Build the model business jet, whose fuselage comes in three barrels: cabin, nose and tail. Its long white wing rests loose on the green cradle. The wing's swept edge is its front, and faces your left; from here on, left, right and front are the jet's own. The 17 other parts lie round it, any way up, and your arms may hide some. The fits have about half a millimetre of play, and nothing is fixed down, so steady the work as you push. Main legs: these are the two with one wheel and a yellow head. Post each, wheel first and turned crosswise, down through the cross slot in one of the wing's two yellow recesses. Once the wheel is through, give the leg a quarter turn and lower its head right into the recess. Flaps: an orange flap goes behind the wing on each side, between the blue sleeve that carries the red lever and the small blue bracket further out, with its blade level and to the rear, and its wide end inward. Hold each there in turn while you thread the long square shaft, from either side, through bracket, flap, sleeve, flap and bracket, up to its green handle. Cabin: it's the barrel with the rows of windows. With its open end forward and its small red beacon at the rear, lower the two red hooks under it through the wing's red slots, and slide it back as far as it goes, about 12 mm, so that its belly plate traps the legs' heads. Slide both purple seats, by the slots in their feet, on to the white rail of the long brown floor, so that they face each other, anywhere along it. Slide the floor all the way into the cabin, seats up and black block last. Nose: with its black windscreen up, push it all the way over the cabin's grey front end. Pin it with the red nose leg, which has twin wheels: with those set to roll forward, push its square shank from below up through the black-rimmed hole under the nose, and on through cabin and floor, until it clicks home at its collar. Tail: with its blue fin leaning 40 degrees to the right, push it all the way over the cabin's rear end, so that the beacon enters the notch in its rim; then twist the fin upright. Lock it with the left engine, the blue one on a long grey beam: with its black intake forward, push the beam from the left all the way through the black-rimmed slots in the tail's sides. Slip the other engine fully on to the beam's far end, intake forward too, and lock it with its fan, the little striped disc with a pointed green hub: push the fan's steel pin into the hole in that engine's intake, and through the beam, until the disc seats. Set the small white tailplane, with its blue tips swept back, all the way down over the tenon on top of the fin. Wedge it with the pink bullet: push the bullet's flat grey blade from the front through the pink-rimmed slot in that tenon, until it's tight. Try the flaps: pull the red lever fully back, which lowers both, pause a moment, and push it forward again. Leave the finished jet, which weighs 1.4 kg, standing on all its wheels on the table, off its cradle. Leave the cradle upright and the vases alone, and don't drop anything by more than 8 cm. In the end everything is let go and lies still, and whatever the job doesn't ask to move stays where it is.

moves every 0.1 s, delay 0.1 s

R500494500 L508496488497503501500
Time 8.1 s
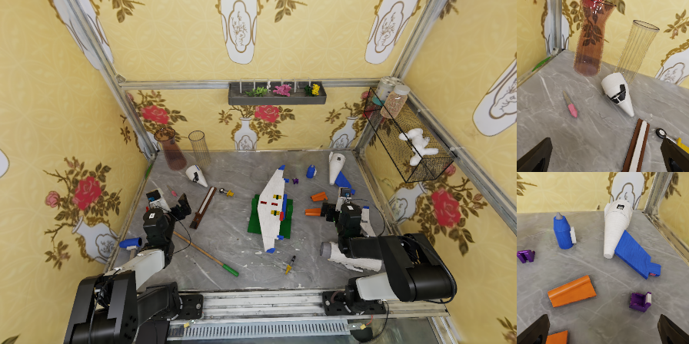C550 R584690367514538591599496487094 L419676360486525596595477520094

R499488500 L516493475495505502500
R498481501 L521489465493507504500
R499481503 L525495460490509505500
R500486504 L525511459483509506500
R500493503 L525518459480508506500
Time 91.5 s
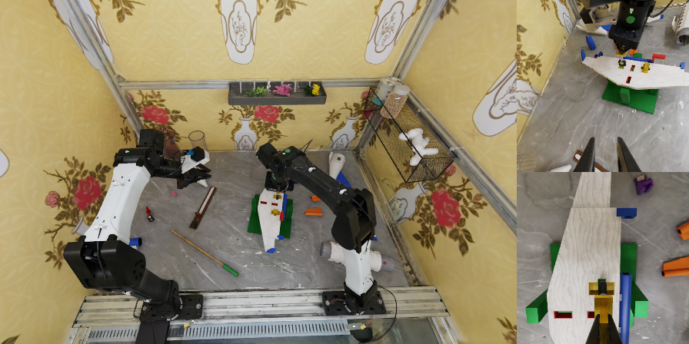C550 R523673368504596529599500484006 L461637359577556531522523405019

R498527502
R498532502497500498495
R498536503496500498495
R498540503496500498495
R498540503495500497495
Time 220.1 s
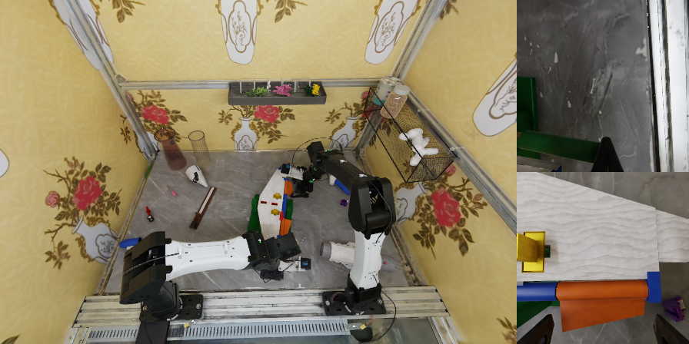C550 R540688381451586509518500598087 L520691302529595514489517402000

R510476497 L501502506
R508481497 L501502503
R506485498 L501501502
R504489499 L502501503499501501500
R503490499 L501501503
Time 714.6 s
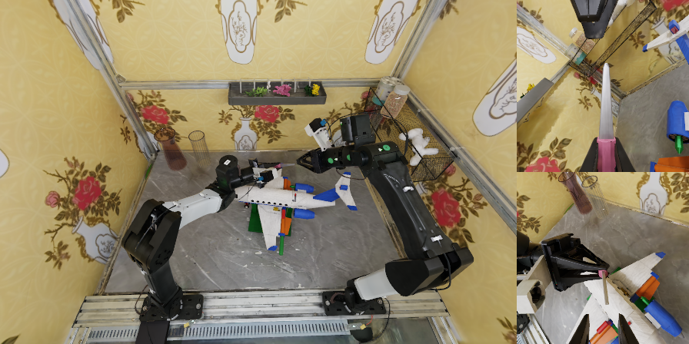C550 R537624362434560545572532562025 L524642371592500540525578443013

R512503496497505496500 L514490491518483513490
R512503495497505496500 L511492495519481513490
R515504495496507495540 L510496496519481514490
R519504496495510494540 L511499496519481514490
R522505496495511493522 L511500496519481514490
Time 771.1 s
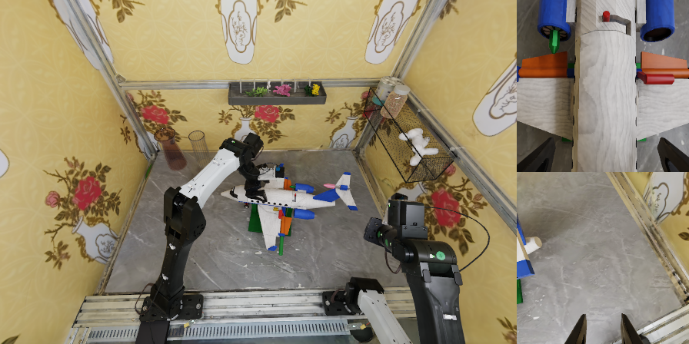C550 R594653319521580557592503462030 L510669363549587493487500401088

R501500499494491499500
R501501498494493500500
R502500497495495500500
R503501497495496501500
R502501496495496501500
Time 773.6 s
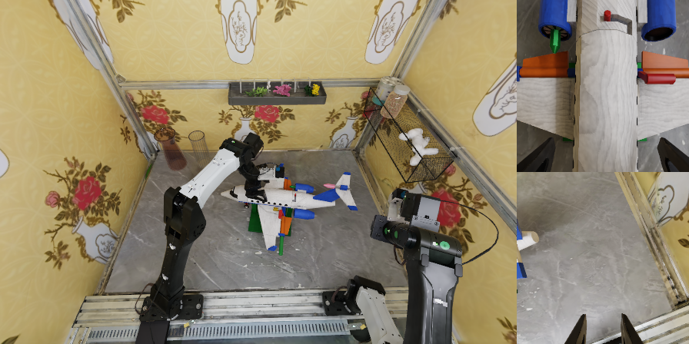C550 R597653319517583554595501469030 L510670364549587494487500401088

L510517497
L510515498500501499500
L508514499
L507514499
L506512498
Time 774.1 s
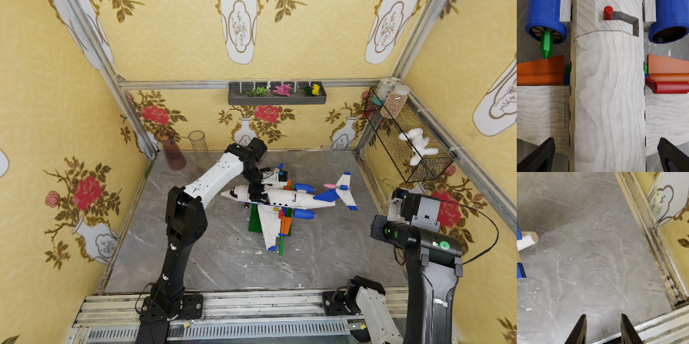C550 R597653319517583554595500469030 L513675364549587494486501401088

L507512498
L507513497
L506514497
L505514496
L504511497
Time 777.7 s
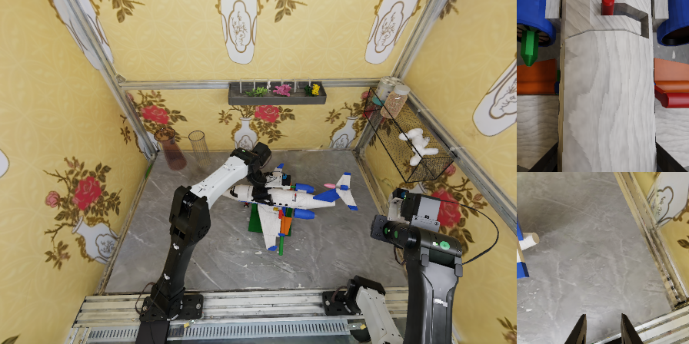C550 R597652320517582554595500469030 L516679363548587492486499401068

L502484500501500496490
L503484500501500496490
L503484500501500496490
L503484499501501496490
L503485500501501496490
L503485499501501496490
L503485499502501496490
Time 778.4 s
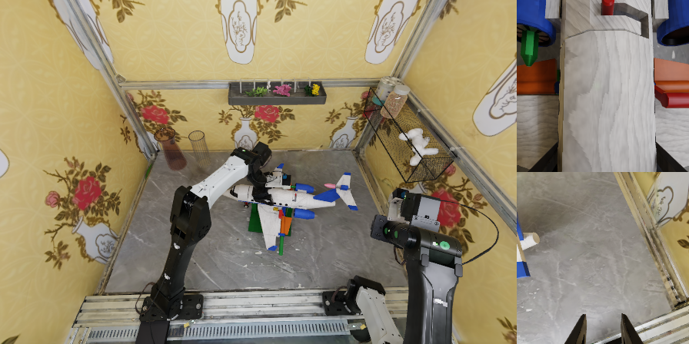C550 R597652320517582554595500469030 L516679363548587492486499401068

L504486498502501496490
L503486499502501496490
L503486499502501496490
L503486499502501497490
L503487499502501497490
L503487499502501497490
L502487500502500497490
L502488499501500497490
L502488500501500497490
L502488500501500497490
L503488499501501497490
L503490499501501497490
L503492499501501497490
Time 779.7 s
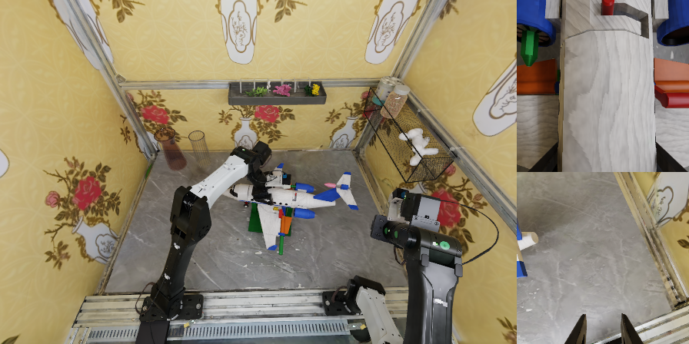C550 R597652320517582554595500469030 L516678363548587492486498401068

L503493500501500497490
L503493500501500497490
L503493500501500497490
L503493500502501497490
L503494500502501497490
L503494500501500497490
L503497502
L503503504
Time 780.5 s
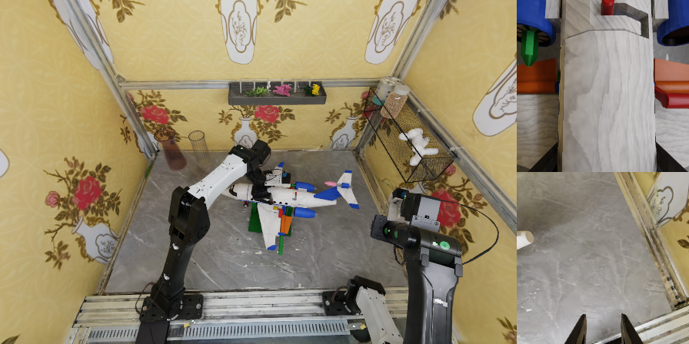C550 R597652320517582554595500469030 L516674362550586492485499401068

L503508504
L502509505
L502508505
L501506505
L501506505
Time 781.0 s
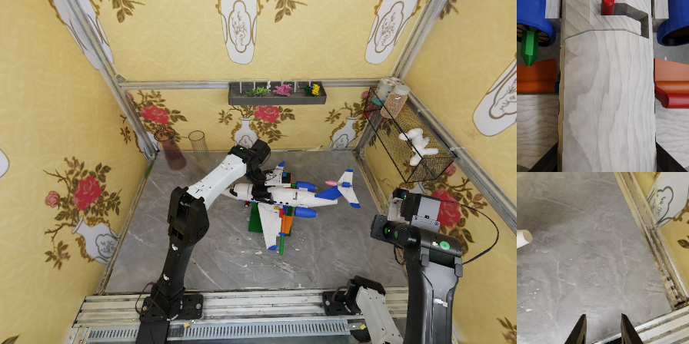C550 R597652320517582554595500469030 L517675362551586492485500401068

L501506503
L500506502
L499506501
L499506501
L499506501
L499499501
L499492501
L499489501
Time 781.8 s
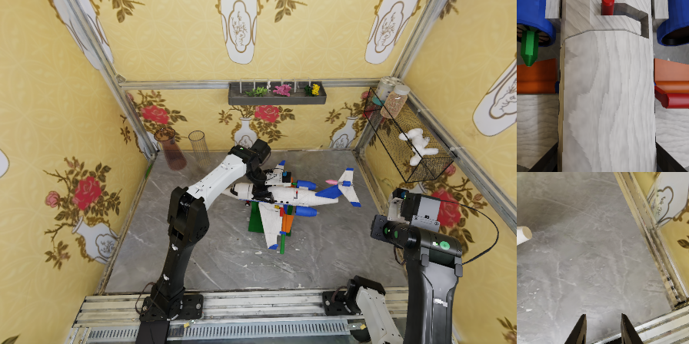C550 R597652320517582554595500469030 L517674362551586493486500401068

L499486501
L499487501
L498490500
L498493500499500503490
L497494500499500503490
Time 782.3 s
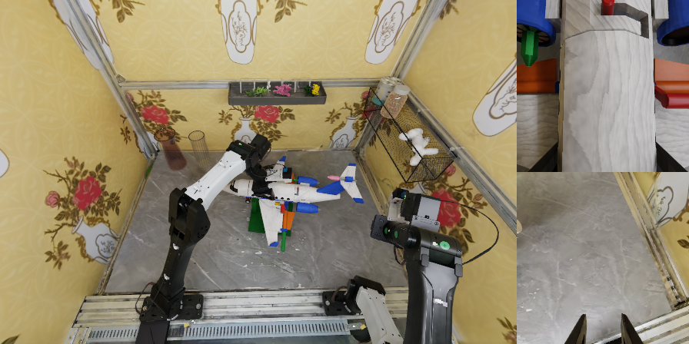C550 R597652320517582554595500469030 L517668363552585494486502401068

L497494500499500503490
L497493500499500503490
L492488500499499503490
L487483500499497503490
L475481495499494503490
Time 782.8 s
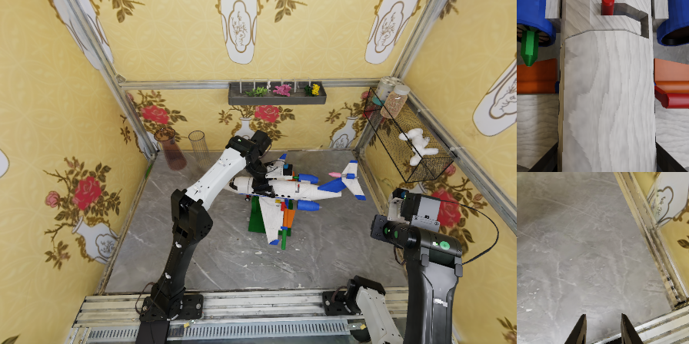C550 R597652320517582554595500469030 L517663363552585494486502401068

L464480491499492503490
L465483492499492503490
L460472490501490502490
L460462490505490499490
L468465490506492499490
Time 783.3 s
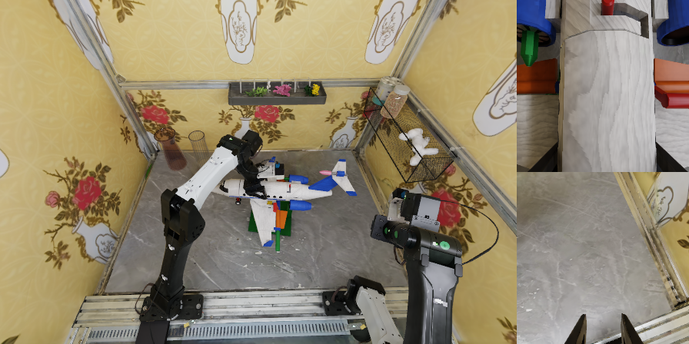C550 R597652320517582554595500469030 L507662360549587494495495400068

L464467488505492499490
L462472489504491500490
L468482491503492501490
L463484490502491501490
L460485490502490501490
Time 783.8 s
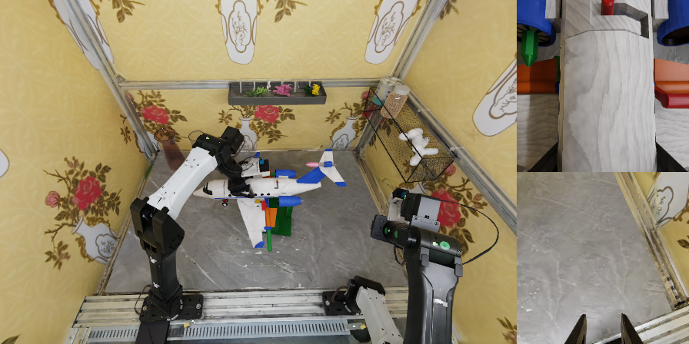C550 R597652320517582554595500469030 L495654356551586501505498400068

L467487491503492501490
L463486490503491501490
L461487490503490501490
L468491491503492501490
L464493490502491502490
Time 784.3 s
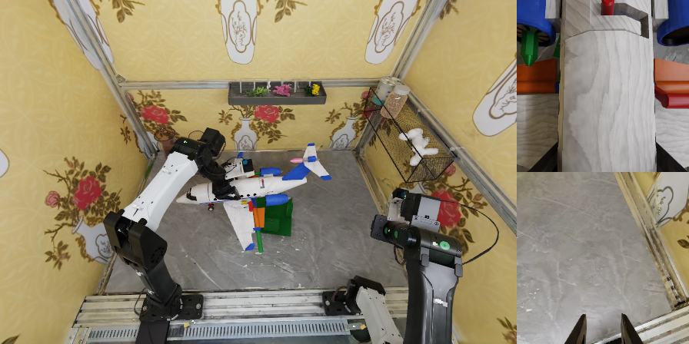C550 R597652320517582554595500469030 L481651351551586507517498401068

L462495490502491502490
L469498492501493502490
L464500491501492502490
L462502491502492502490
L469503491501494502490
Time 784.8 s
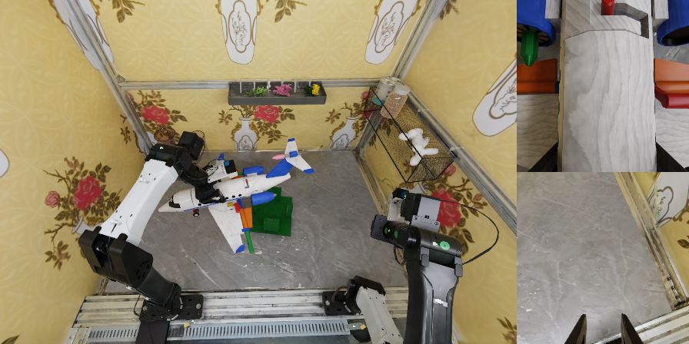C550 R597652320517582554595500469030 L469650347549586513528498404068

L466504490501493502490
L465505490502493502490
L471507491502495502490
L467509490500494502490
L466511491501494502490
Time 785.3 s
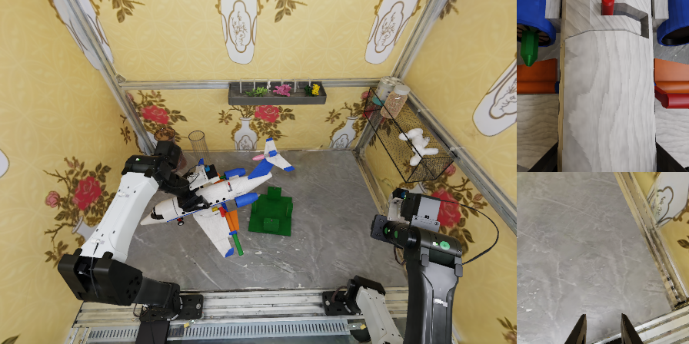C550 R597652320517582554595500469030 L456651343547586520540499408068

L473511492500496502490
L469514491500495501490
L468515491500495501490
L475514491
L472516490499496500490
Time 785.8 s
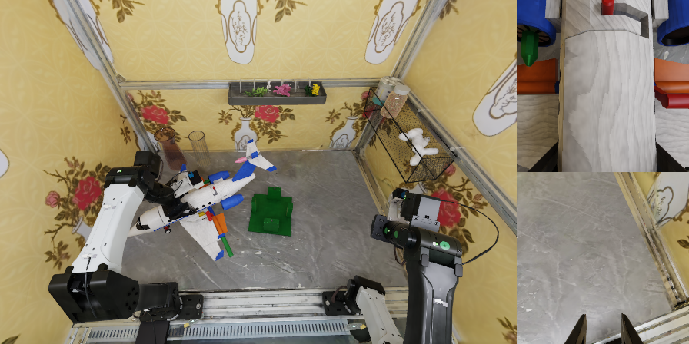C550 R597652320517582554595500469030 L442656339543587526551501414068

L471517490499496500490
L478516491
L475518489498497499490
L474521489499497499490
L480518490
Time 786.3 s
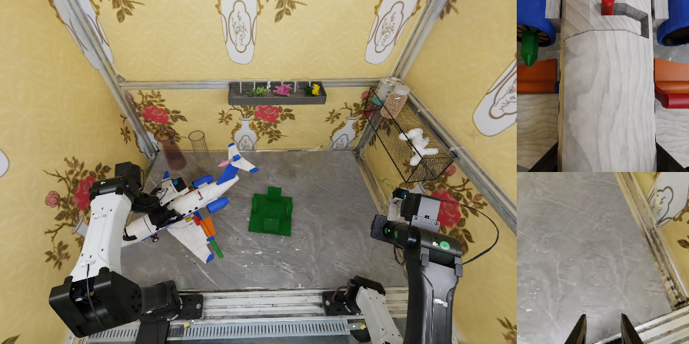C550 R597652320517582554595500469030 L431661336539587531558503419068

L477521488497497498490
L476522489498497498490
L483520489498498497490
L480523487497497497490
L479525487497497497490
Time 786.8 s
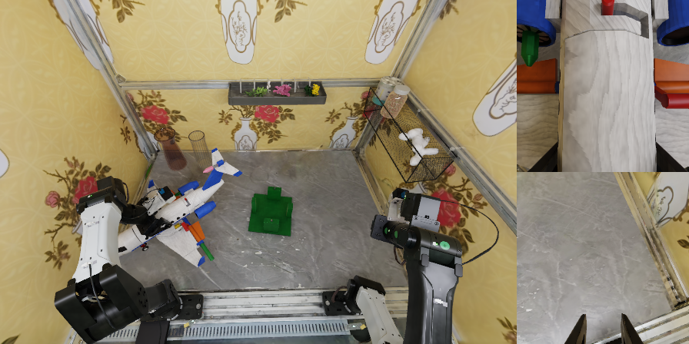C550 R597652320517582554595500469030 L420668333535587535566504425068

L485521488497499497490
L487524488497499496490
L492525490496500495490
L495526490496501495490
L499526490495501493490
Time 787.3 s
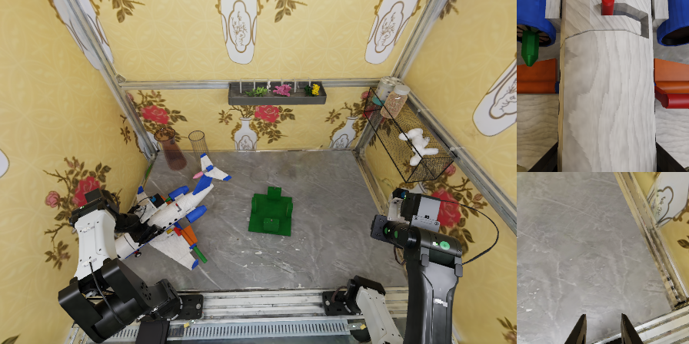C550 R597652320517582554595500469030 L412675330530587539570507429068

L503525492495502493490
L506524494495502493490
L508520494494502492490
L508518494494502492490
L508517494494502492490
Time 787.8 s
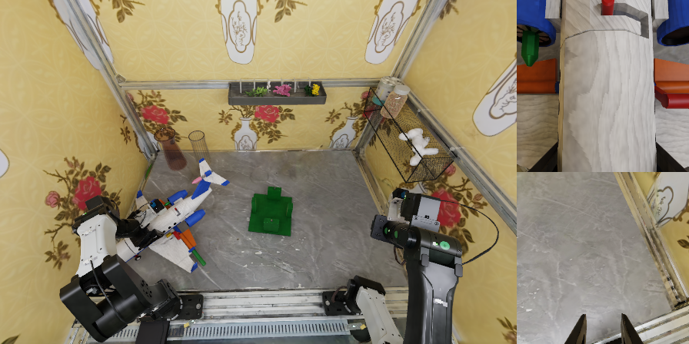C550 R597652320517582554595500469030 L410680330529587540570509429068

L509519493494502492490
L509520492493502491490
L510521491493502491490
L510518492493502491490
L510515492493501492490
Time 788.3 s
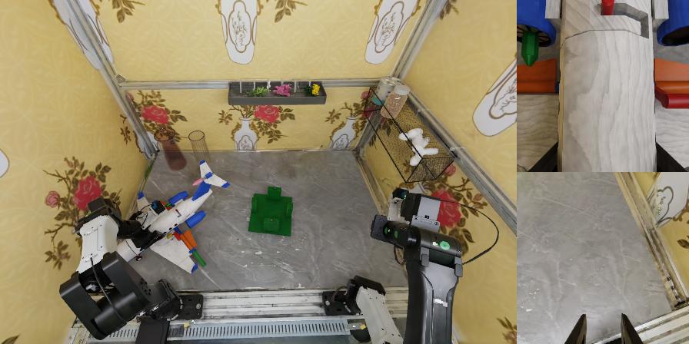C550 R597652320517582554595500469030 L410684330529587540570509429068

L510512492493501491490
L510511492493501491490
L510511491493501491490
L511511490493501491490
L511509490493501492490
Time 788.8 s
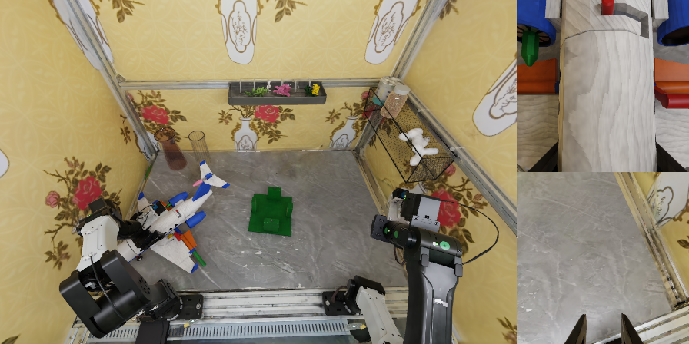C550 R597652320517582554595500469030 L410685330530587539570507429068

L510505491495501493490
L509501493497501494490
L507500496499501496490
L505499498499501497490
L503500498
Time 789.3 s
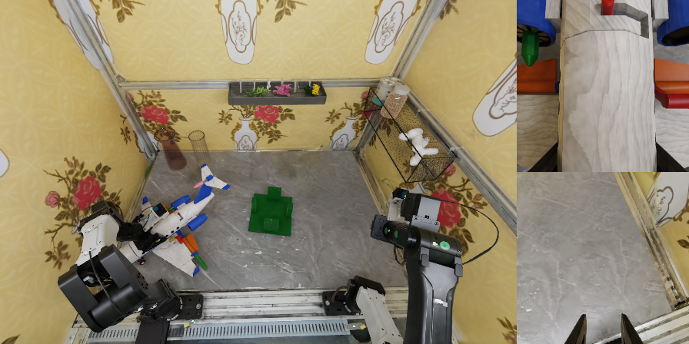C550 R597652320517582554595500469030 L412687328535587535569501428068

L502500499
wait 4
L500501500
L500503501
L500505500
L500506500
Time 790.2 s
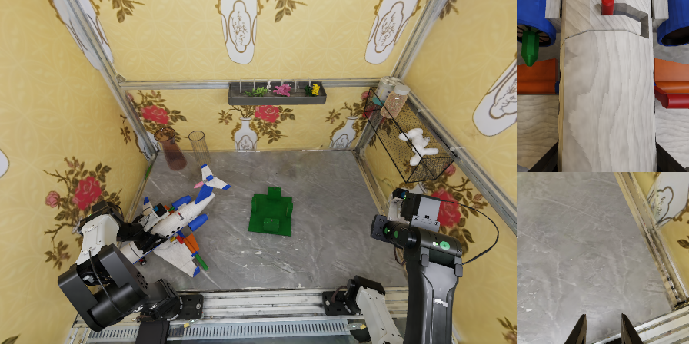C550 R597652320517582554595500469030 L412687328536587535569500428068

L500508500
L500508500
L499508501
L499508501
L499508501
